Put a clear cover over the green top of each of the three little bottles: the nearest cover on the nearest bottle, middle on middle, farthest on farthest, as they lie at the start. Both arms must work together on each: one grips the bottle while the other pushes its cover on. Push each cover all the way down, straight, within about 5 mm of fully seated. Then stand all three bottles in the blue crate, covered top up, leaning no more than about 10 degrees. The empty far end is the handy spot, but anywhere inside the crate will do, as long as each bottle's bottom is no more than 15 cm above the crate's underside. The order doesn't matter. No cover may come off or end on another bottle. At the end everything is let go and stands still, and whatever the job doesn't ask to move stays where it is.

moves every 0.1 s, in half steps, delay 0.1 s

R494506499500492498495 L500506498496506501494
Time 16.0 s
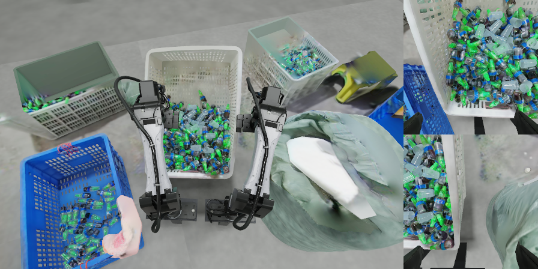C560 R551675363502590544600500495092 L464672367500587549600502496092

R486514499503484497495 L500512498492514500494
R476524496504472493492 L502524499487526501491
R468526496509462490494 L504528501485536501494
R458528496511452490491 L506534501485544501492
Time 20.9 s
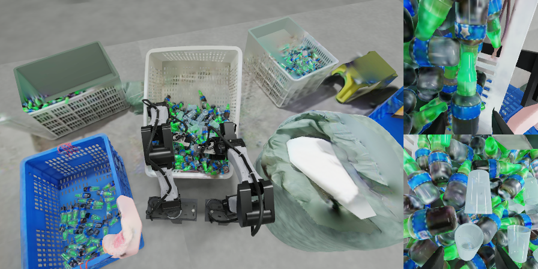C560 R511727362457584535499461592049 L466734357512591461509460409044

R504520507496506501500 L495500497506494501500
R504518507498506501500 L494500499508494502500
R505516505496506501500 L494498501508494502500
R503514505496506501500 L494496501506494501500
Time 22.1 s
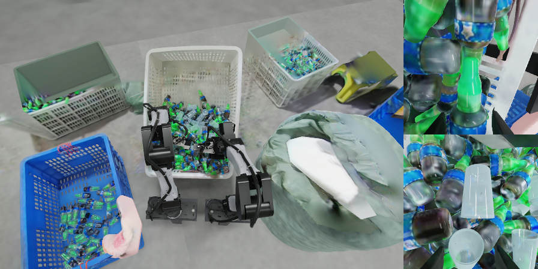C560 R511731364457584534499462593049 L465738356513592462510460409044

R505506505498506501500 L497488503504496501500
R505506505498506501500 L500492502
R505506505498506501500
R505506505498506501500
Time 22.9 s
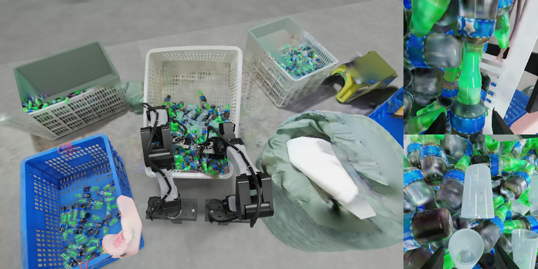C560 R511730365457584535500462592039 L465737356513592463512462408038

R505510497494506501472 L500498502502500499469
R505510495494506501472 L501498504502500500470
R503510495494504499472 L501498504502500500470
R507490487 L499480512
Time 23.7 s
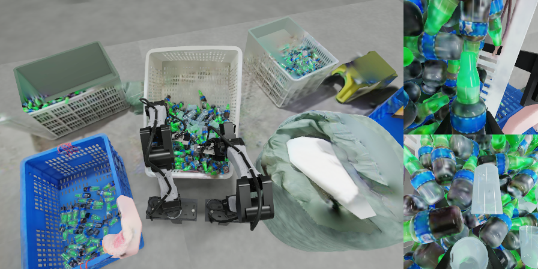C560 R512728362458584534502464593029 L465728360515593466513464408031

R493434535550490496490 L517430556525480481490
R490444541551490494490 L519434558528476476490
R489454538547488491490 L518438560529476474490
R486452542548488489490 L515438557528476472490
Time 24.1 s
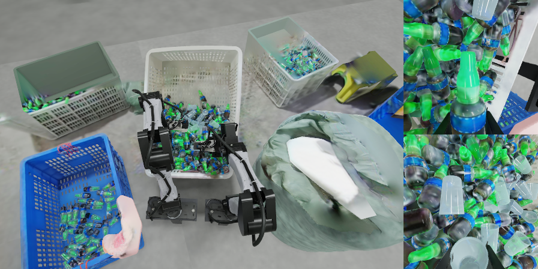C560 R510720368456574550500444583029 L466719369525595481520476405031

R483450543550488490490 L513436557526476469490
R483450545550490490490 L511438548525474467490
R483450543550490490490 L510442542525476465490
R483452543548490489490 L511448531521478466490
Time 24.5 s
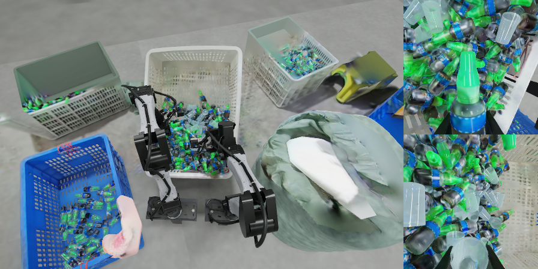C560 R506712377453558567494422563029 L466709377541591501531487406031

R483456543548492489490 L510446527521480466490
R481460543546492487490 L509448523518482469490
R482460541545492486490 L507452520515482471490
R484458541546494487490 L506458516512486474490
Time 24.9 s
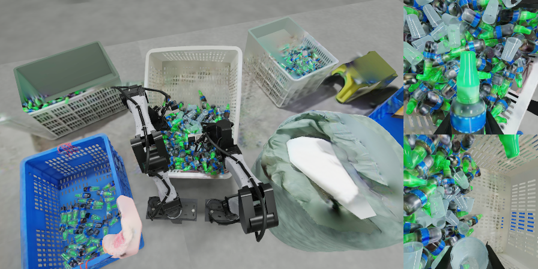C560 R502706385450540577490409541029 L465703381553584514539490409031

R483456543546494489490 L507462514512488478490
R482458541546494489490 L508472510510494486490
R480458538546494489490 L508480508506496491490
R479462534546494489490 L507484506503498495490
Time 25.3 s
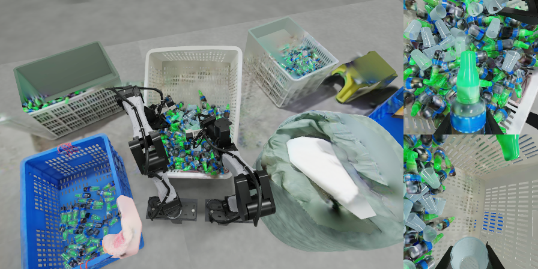C560 R499699393448520583487402515029 L465700382558579519543490410031

R478464530544492488490 L505488505
R474468521542492490490 L505490505
R470466513540492489490 L505490503
R459466498531494491490 L503492503
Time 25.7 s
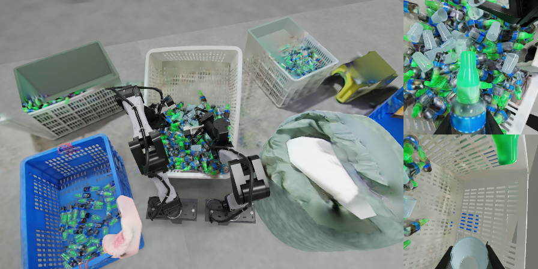C560 R495695398445503583484402493029 L466699382559578520543490410031

R451468488521498491490 L501494502
R454462485518500494490
R464458489515506497490
R484458498515508499490
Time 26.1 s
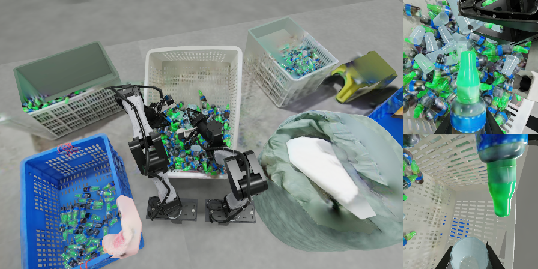C560 R487695395440501580482402488029 L466698382559578521543491410031

R499458504515510499490
R509458506513510499490
R507458506513508499490
R505456505515506499490
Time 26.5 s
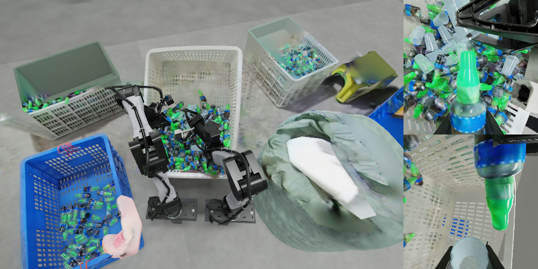C560 R485695395441502581481403488029 L466698382559578521543491410031

R503454503514506501490
R501456502514506501490
R501462502512504503490
R501474504508502502490
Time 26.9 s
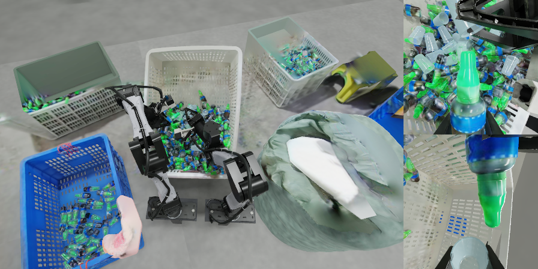C560 R486692395443499582480403485029 L466698382559578521543491410031

R501488502
R500494502
hold
hold
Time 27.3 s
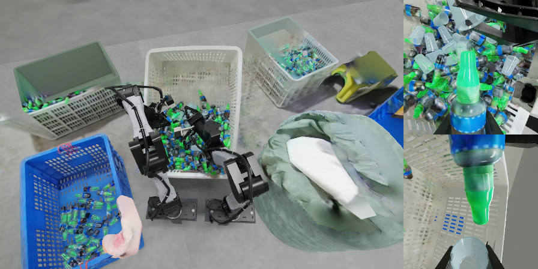C560 R486690396443497582480404483029 L466698382559578521543491410031

hold
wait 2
R490498498504500493490
R479496495507502487490
R470494495511502482490
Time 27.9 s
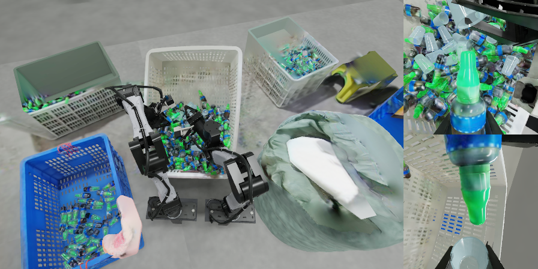C560 R485689396443496582479404481029 L466698382559578521543491410031

R470498495512504478490
R484502498508504483490
R494506501503504488490
R500508502500504492490
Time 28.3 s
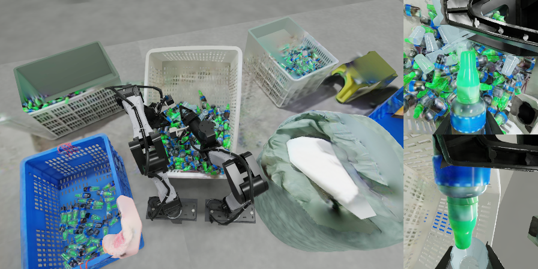C560 R481687395443495582472407475029 L466698382559578521543491410031

R500508502
R498506500
R498508500
R498506500
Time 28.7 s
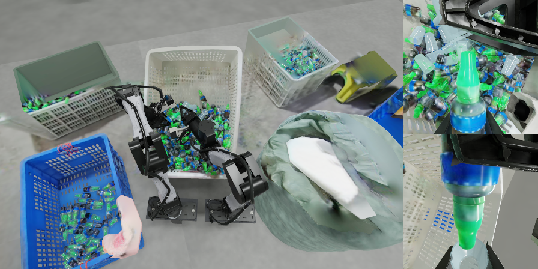C560 R481688395444497583469408475029 L466698382559578521543491410031

hold
hold
R491506494
R482510489
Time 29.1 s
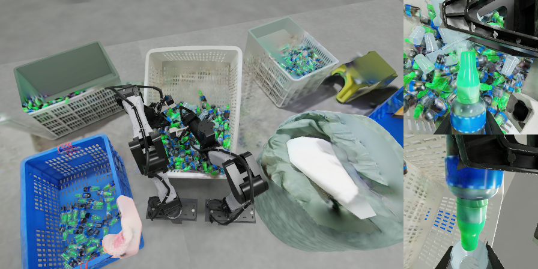C560 R480688395444497583469408476029 L466698382559578521543491410031

R477514484500504502490
R478518482501510502490
R485524486501518504490
R482530481501518504490 L502504499
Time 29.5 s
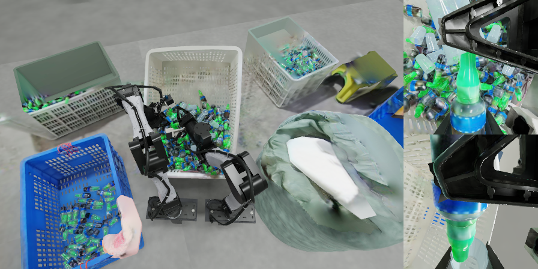C560 R478687393450493586469408475029 L465697382559578521544491411031

R480532479501518504490 L502504499
R477534478501516502490 L504504499
R469536474501518502490 L506504499
R462538470501518502490 L508502500
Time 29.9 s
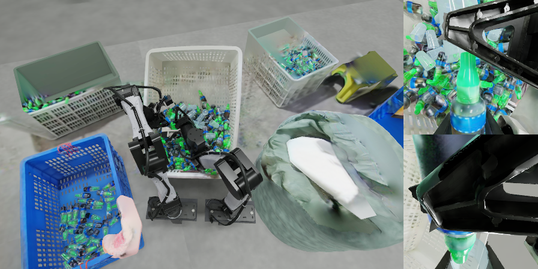C560 R477688393465488593468408476029 L464698382557580521544491411031

R465534473500510502490 L512498501499502494490
R471526476 L520494503500500490490
R472518481498490501490 L523490508503500486490
R477516486498488501490 L519492507503500488490
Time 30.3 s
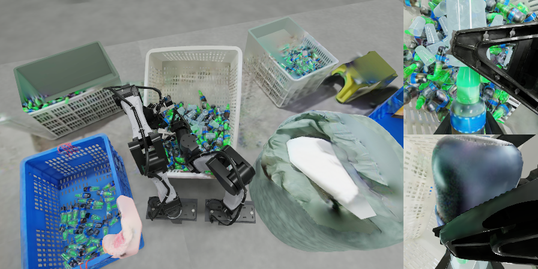C560 R475690391473487595466409478029 L464698382556580520544491411031

R485516492498490501490 L508500502
R487516493498492501490 L500504498
R489516495498494501490 L497506497
R493514496 L497508497
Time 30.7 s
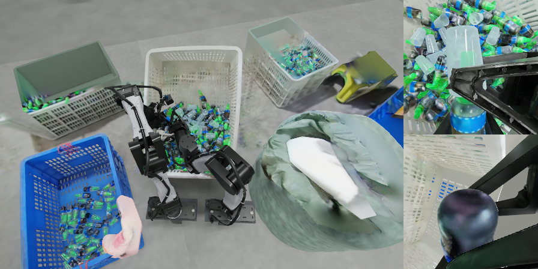C560 R473691390470486595468408477029 L466697382560577521544491410031

R497512497 L497508497
R499510498 L497506497
R499510498 L497506497
R499506498 L497504497
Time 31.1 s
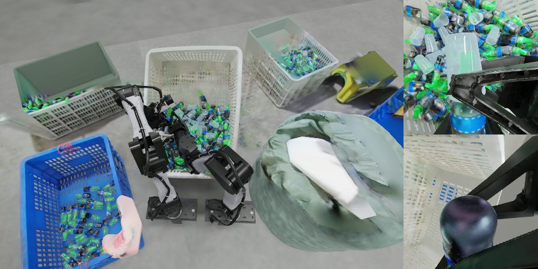C560 R472691389469487594468408477029 L466697382560577521544490411031

R500504500 L496504499
hold
hold
R495504497502506500509 L498500500500500500509
R488508491503514503500
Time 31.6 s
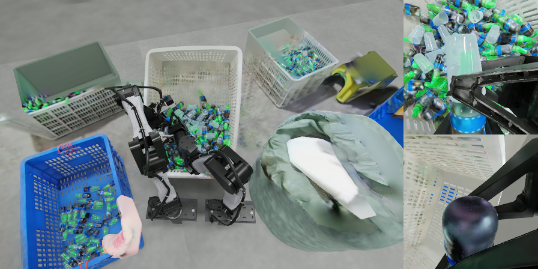C560 R472692389469487594468408477029 L466698382559578520544490411031

R484510490501512502500
R482506491500508498500 L504496501
R484498496 L507492504503500495500
R484494498 L509488504504498493500
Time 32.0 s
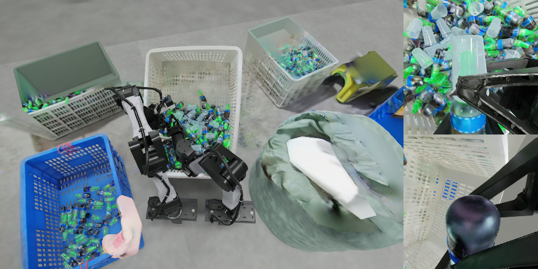C560 R472694388475486596470407478029 L464699381557580519543490410031

R484494498503500497516 L509488504504498493500
R484494498503500497516 L509488504504498493500
R480490497503496497509 L507490504
R476486496505494497500 L506494501
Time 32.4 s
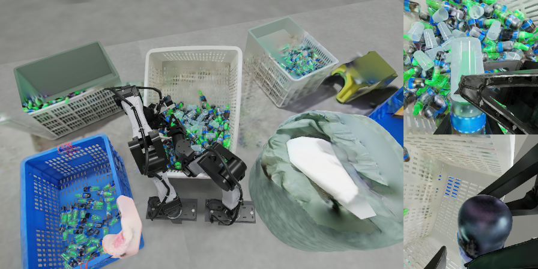C560 R473695388478487597469407480044 L465699382559579520543490410031

R476486496505494497500 L506494501
R478488497505492497500 L504496501
R487492468497480495500 L504496499
R496498439491470494500 L506496499
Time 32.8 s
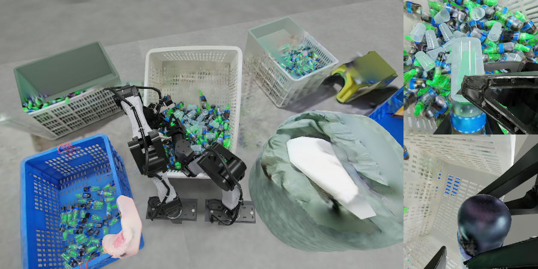C560 R472695388479487597468407480044 L465699382559578521544490411031

R510506441485464494500 L506496499
R528518462482466498500 L504498499
R543528484478472499500
R553536492476476498500 L499500496
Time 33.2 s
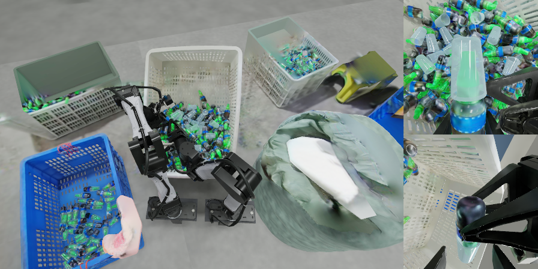C560 R472695380461496592465408481044 L466698383561576521544490411031

R563538505476482498500 L493502494
R575536522476490498500 L487504495498500508500
R579538530476492498500 L487504495498498508500
R579538530476492498500 L486504497498498508500
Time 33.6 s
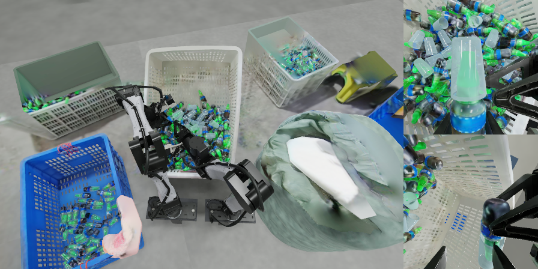C560 R477701381447511584461409488044 L467698383562576521543490410031

R548522541483498502500 L488502497501500506500
R516506551491502504500 L490502498
R494490566499508506500 L494500499
R498490574501516506500
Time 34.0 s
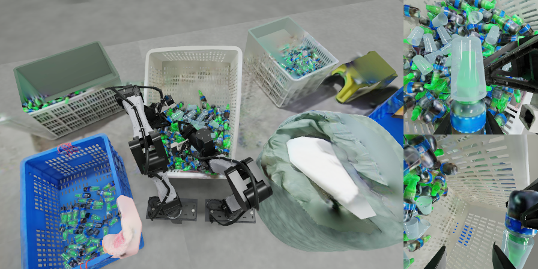C560 R477706386439519577461408492044 L466698382560577520543489410031

R511480556506520508500
R523470541510520511500
R528460528511520513500
R527452525515522516500
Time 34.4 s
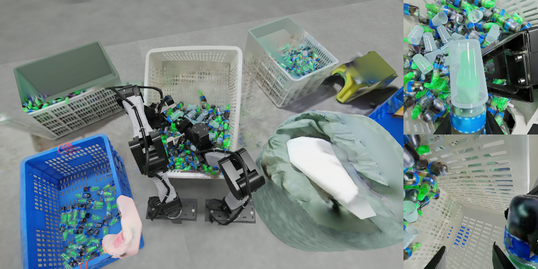C560 R474703391439515578463408488044 L466698382560578520543490410031

R519442523516522518500
R516440520516520518500 L500504500
R516442518514518518500 L502508500
R512442517514518518500 L501508502
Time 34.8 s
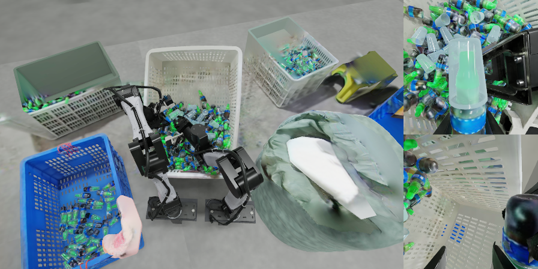C560 R473701392440509580465408484044 L465697382559577522544492411031

R509440515514516518500 L502508500
R505438512514514518500 L502508500
R504436509512512517500 L504508501
R500436508512510519500 L504508501
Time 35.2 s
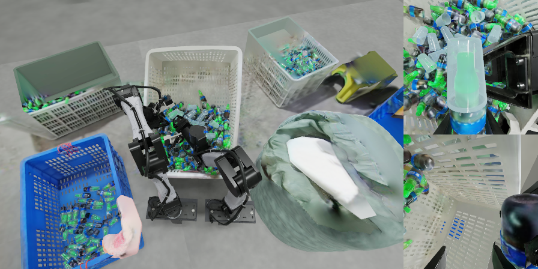C560 R472701392443507582465408484044 L465697382559578522544492411031

R495434505514508520500 L506506501
R493434504514506520500 L506506501
R497438505512506517500 L506504501
R512462511505508514500 L506502501
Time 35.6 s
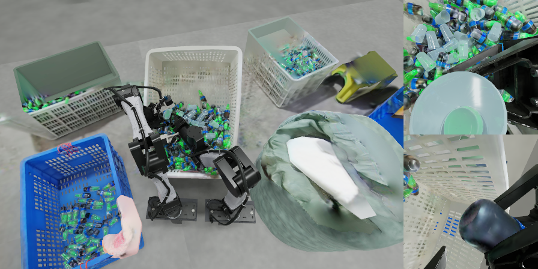C560 R469697391442502582468407480044 L465698382558578521544492411031

R516464512505508514500 L504500501
R516464512505508512500 L504500501
R516464512503508511500
R516466512503508511500
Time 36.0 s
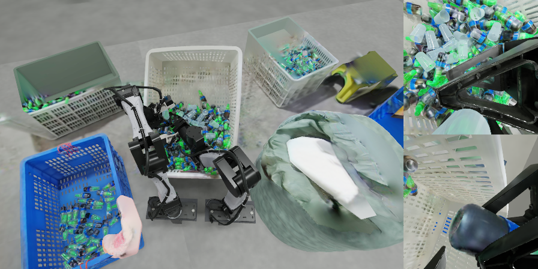C560 R469696391442501582469407479044 L465698382559578521544491410031

R516468510503508511500 L504498501
R517476508502508509500
R515484506501508504500
R515490506501506502500
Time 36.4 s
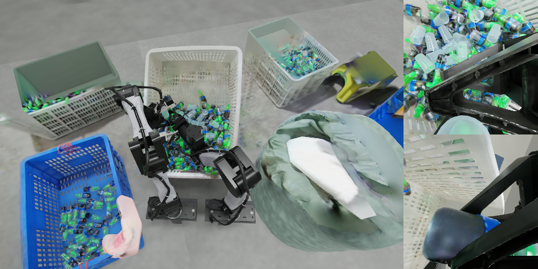C560 R469692392443498582473406478044 L466698382559578521543491410031

R513500505 L496500499
R513512505499506498500 L494500499
R509516504497504497500 L494500499
R507516504 L494498499
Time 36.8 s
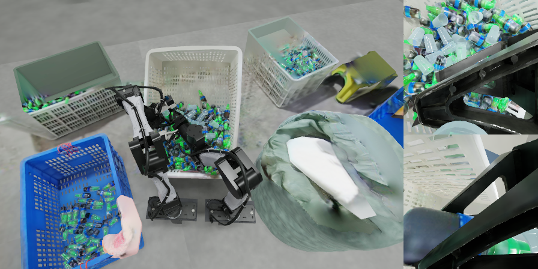C560 R469690392443495582474406477044 L466698382560577520543491410031

R506514501 L494498499
R506514501 L494498501
R504514501 L496498499
R504514501
R504514501
R504512501
R502512500
R518502492502500500500
R534492486505500503500
R562468490513500507500
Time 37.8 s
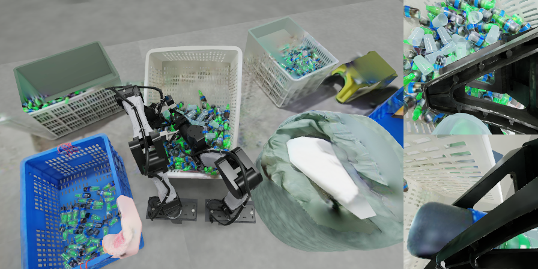C560 R473693392446497584472406479044 L466698382560577520543491410031

R579442499519498513500
R552450498516494510500
R515474491509490506500
R489488487503488503500
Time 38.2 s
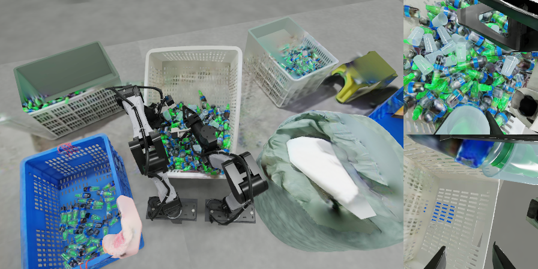C560 R485687393449489586475407473044 L466698382560577520543490410031

R487490486503490503500
R488490489503492503500
R490490489501492502500
R494490492501494502500
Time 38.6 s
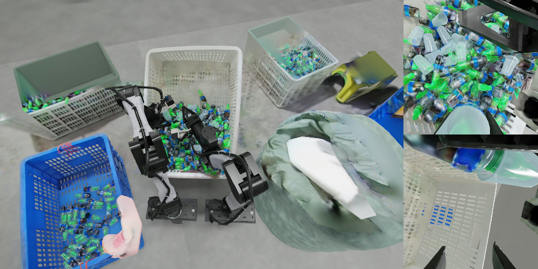C560 R484687392447488584477407472044 L466698382560578520543490410031

R495492495
R497496497
hold
hold
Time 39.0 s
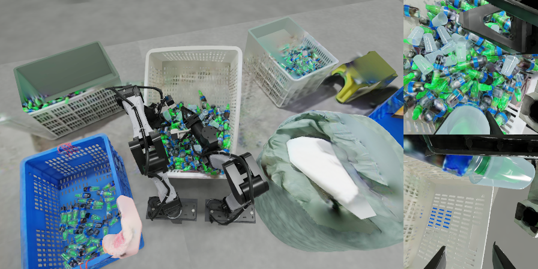C560 R483686392445487583478407471044 L466698382560578520543490410030

hold
R506504501494504499500 L485496492501490502490
R512508501486508497500 L471494483501482502490
R520516501474512496500 L455492466503470505490
R528516503470518497500 L445492456504462507490
R532510504466522498500 L440496450502454507490
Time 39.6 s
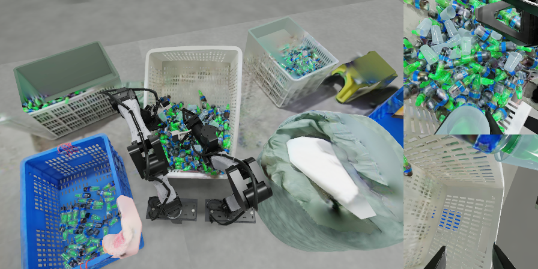C560 R485691390447503585473405487044 L459697378555578530555494417030

R535504507465524500500 L438502450501452506490
R533490510468526503500 L437510456497450503490
R532484512470526503500 L436518460495448503490
R532488512469526501500 L432526465494448501490
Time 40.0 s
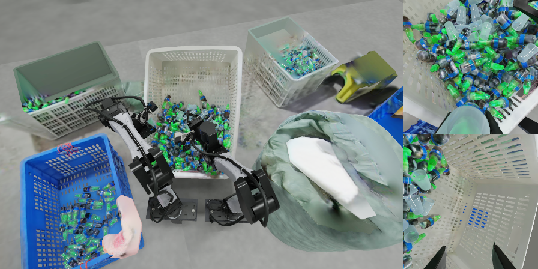C560 R490698389456525586468406512044 L448696372542579543573498432030

R533488510467526500500 L430530468492446500490
R534488510467528500500 L417538476492446498490
R534486510469528501500 L410546480491446496490
R532488512469526499500 L397556483487448493490
